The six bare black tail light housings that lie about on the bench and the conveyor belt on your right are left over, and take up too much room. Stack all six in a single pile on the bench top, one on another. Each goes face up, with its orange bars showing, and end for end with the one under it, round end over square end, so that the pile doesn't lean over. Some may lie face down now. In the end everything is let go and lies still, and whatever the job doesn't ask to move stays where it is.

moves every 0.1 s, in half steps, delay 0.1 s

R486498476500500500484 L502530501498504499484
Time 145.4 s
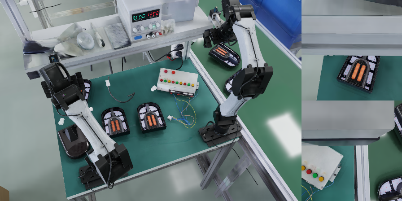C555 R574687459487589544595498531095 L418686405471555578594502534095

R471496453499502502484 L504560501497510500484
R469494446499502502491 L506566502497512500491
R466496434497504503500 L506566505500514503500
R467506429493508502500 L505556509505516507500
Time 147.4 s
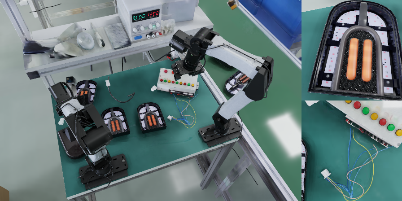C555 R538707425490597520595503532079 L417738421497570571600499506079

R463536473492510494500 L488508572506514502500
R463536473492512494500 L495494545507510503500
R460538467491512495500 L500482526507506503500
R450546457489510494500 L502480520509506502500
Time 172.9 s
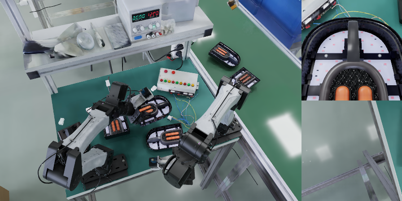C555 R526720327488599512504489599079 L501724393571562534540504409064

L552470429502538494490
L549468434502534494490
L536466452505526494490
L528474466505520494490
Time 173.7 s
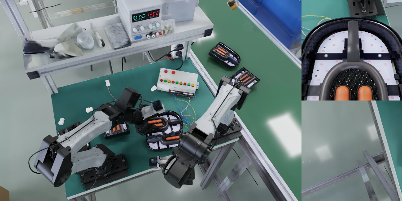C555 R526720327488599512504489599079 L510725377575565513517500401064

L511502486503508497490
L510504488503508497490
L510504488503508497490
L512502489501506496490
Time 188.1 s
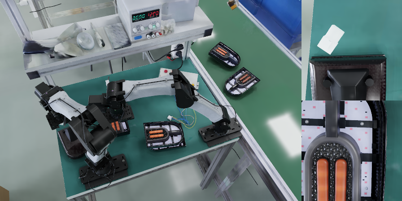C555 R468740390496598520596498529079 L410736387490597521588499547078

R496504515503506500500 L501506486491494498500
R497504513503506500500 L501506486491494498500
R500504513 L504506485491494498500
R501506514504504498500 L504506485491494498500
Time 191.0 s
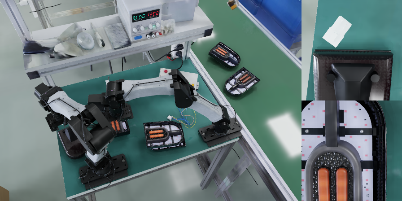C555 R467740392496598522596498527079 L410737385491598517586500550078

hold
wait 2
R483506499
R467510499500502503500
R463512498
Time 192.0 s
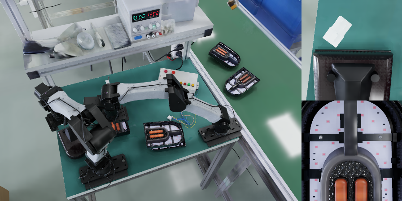C555 R462744392496597522597498525079 L410737385491598517586500550078

R498516496
R494504495
R493502497499500507500
R494500495499500507500
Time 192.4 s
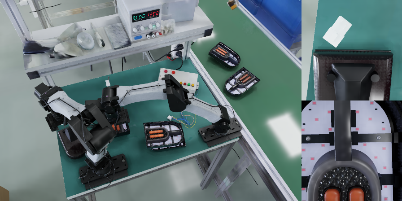C555 R463748392498597522597496525079 L410737385491598517586500550078

R494502495501500506500
R495496496501500506500
R498494496
R498492496
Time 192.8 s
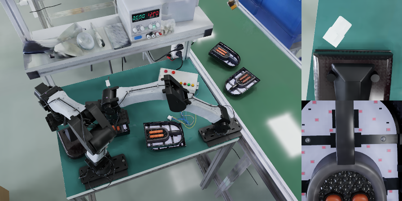C555 R463750392498597522597497524079 L410737385491598517586500550078

R498488496
R498488496
R498488496
R498488496
R498488496
R498488496
R498488496
R498488496
R499488494
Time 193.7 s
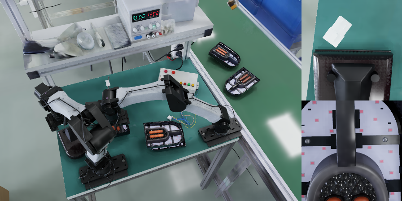C555 R463751392497597523597497524079 L410737385491598517586500550078

R500486497
R500486497
R498484496
R498482499
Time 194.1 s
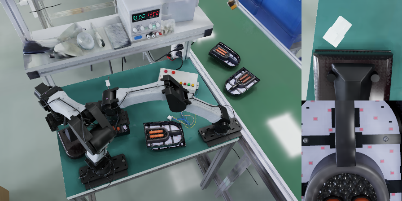C555 R463752392498597523597497524079 L410737385491598517586500550078

R498482499
R500482497
R499474494
R500468490
R500468490
R499468492
R498468496498498506460
R497468497498498506460
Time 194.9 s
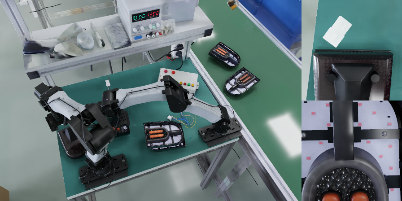C555 R463751391498597523597496525073 L410737385491598517586500550078

R498470499499498504460
R498470499499498504460
R498470499499498504460
R493440502501498508490
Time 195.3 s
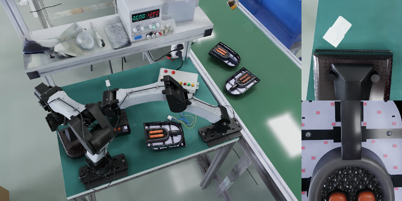C555 R463751390498597523597496525067 L410737385491598517586500550078

R489408504503498513490
R497376497503484515490
R512364489501468514490
R537370483502454507490
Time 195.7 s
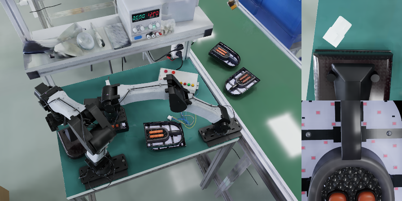C555 R462742390493597523596501527067 L410737385491598517586500550078

R547378477502446504490
R559402475502442501490
R563422474501440498490
R565442473500440497490
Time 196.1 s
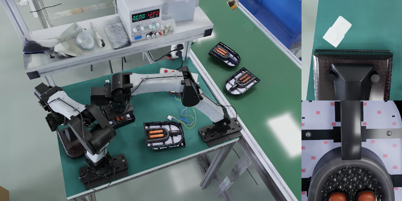C555 R469724388486597522588502548067 L410737385491598517586500550078

R561448472498440499490
R564456469497438500490
R562458468497438503490
R562464468496438505490
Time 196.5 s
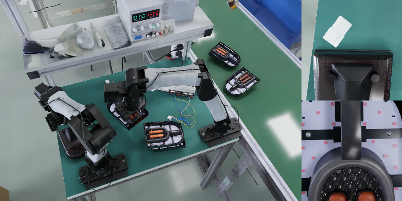C555 R482718386486597518572497569067 L410737385491598517586500550078

R562466468496438505490
R564472469495438506490
R564476469495438506490
R566480469497438507490
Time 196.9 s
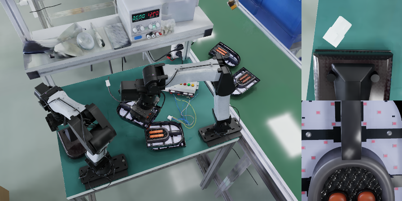C555 R496714383484598514551496586067 L410737385491598517586500550078

R565482468495438509490
R565488468495438509490
R566490469494438508490
R562496471495442506490
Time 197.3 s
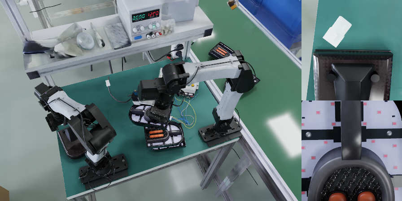C555 R510712380481598509525496597067 L410737385491598517586500550078

R555500470493448505490
R545502473495454503490
R529514477493464502490
R516520480494472501490
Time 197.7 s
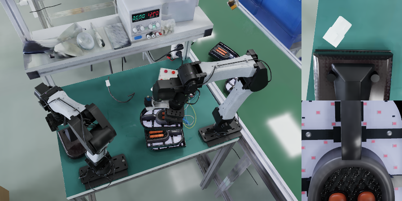C555 R521712378479598504503497600067 L410737385491598517586500550078

R507524482494480501490
R500520482493484505490
R494514482492486507490
R494510482491488508490
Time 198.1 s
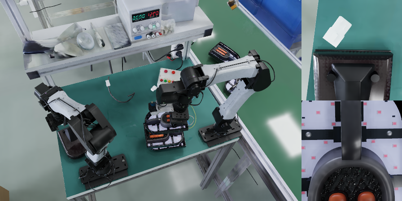C555 R525716379482598504496496600067 L410737385491598517586500550078

R492508481492488507490
R492510481492488507490
R492508481492490507490
R488504483492490507490
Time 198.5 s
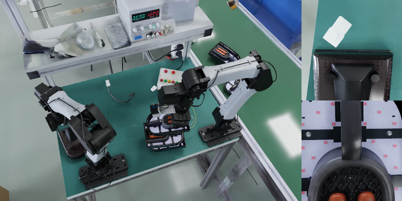C555 R526719378483598503493496600067 L410737385491598517586500550078

R488498483492492507490
R485496483492492507490
R485496483492494507490
R487496484492494507490
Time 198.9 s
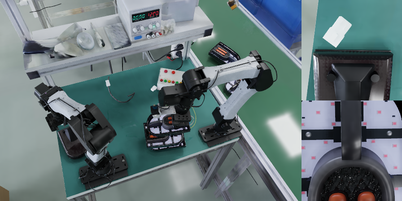C555 R526719378482598503492496600067 L410737385491598517586500550078

R487496484492494507490
R487496484491494505490
R487496484491494505490
R487496484492494507490
R487496484492494507490
R487496484492494507490
R487496484492494507490
R487496484492494507490
R487496484492494507490
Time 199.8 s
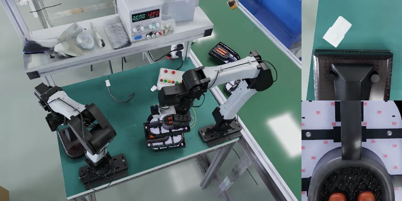C555 R526719378482598502491496600067 L410737385491598517586500550078

R489498486493496505490
R492498491495496503490
R497500495
hold
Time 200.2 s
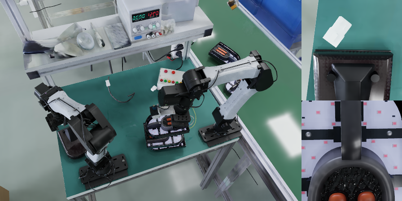C555 R525719376480598500489498599067 L410737385491598517586500550078

hold
hold
R498514499503502500490
R498524499
R498530499507502498490
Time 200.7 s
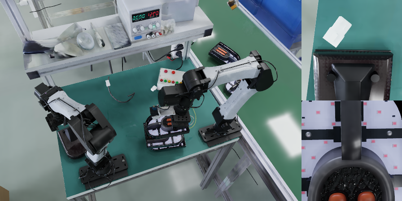C555 R525720376480598499488499599067 L410737385491598517586500550078

R496526499507504501490
R493520499507506501490
R493518502507506501490
R493518505507506501490
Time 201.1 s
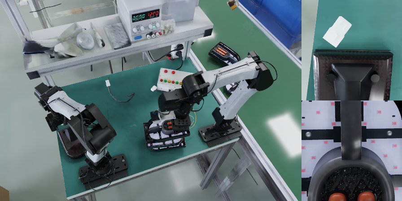C555 R525724375481598500487497599067 L410737385491598517586500550078

R495520506504506501490
R495522506504506501490
R495516506503506500490
R493508505504506501490
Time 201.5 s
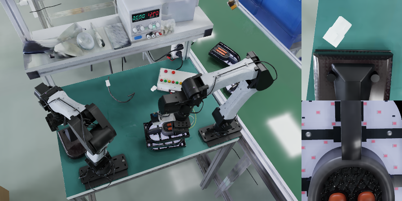C555 R526727375481598501487496599067 L410737385491598517586500550078

R493502505504506501490
R495502506503506500490
R496502505503506500490
R496502505503506500490
R496502505503506500490
R496502505503506500490
R496502505503506500490
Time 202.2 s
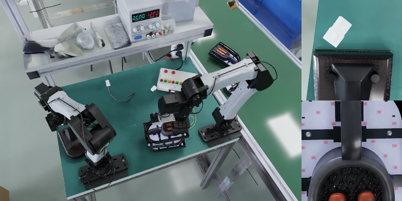C555 R525727375480598502488496599067 L410737385491598517586500550078

R496502505
R497502503
R497502503
hold
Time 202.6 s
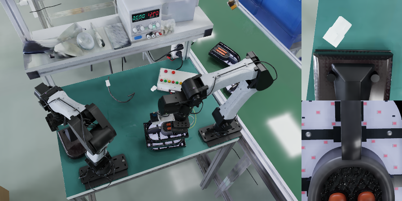C555 R525727375480598503490495599067 L410737385491598517586500550078

hold
hold
hold
hold
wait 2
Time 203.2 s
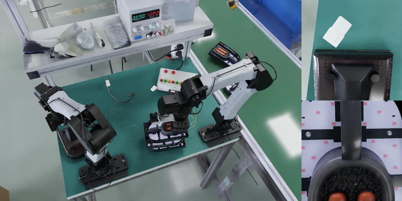C555 R525727376481598503490495599067 L410737385491598517586500550078

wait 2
R500504500
R500510500
R500510500500500500514
R503512500501500498512
R504510501501500498511
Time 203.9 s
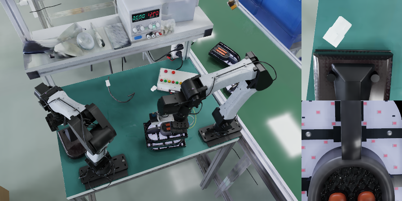C555 R524727375479598503490495599073 L410737385491598517586500550078

R507510501
R510512500
R512512502
R512476502499500494500
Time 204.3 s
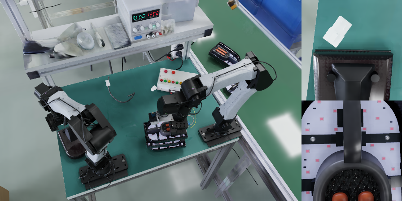C555 R523727375478597503490495599078 L410737385491598517586500550078

R513440500499500494500
R522418520501510493500
R537418540500520490500
R564458564502534481500
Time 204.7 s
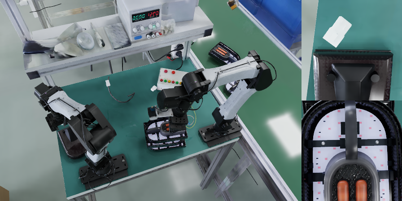C555 R521717376474597502492495600078 L410737385491598517586500550078

R578484579500542477500
R570498560501532480500
R570502557501534483500
R569510558500538484500
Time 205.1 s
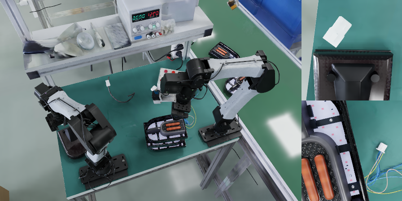C555 R528712387481598507512495599078 L410737385491598517586500550078

R560512546500530484500
R565516550500534484500
R568518553498536483500
R575522563498546483500
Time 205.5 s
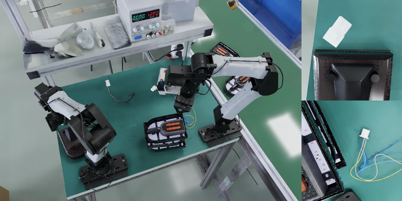C555 R534712395485598511530494595078 L410737385491598517586500550078

R576520565499550486500
R575520556500548487500
R574522555500548487500
R574524552500548487500
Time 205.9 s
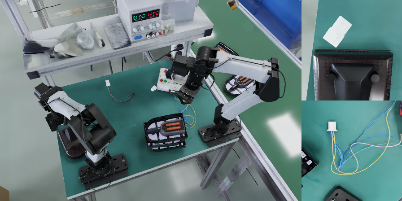C555 R543714407491599515556493583078 L410737385491598517586500550078

R572526551499548489500
R572528548499546489500
R569528548500546490500
R566528546500546490500
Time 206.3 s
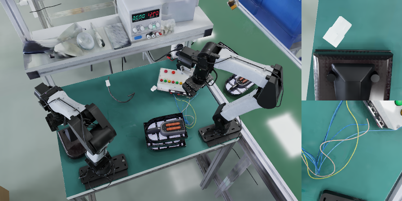C555 R553717417500599516577490563078 L410737385491598517586500550078

R563528546502546491500
R563528546501546493500
R565528547501546493500
R565530547501546493500
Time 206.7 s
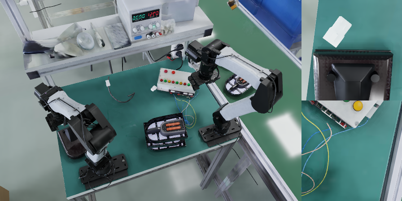C555 R562720426507598518591487539078 L410737385491598517586500550078

R563532546501544493500
R563532546501544493500
R565532547502546494500
R567532547503546497500
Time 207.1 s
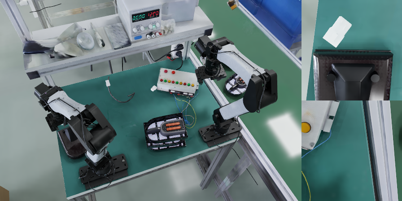C555 R574724436514597517598484509078 L410737385491598517586500550078

R570534544503548497500
R572532541504548498500
R572534541504548498500
R576532536506548499500
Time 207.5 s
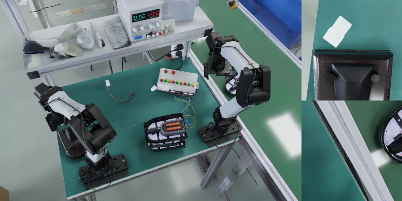C555 R584727443519597516597484484078 L410737385491598517586500550078

R578534535506548499500
R552526519503532500500
R553526517506532499500
R559528517507536501500
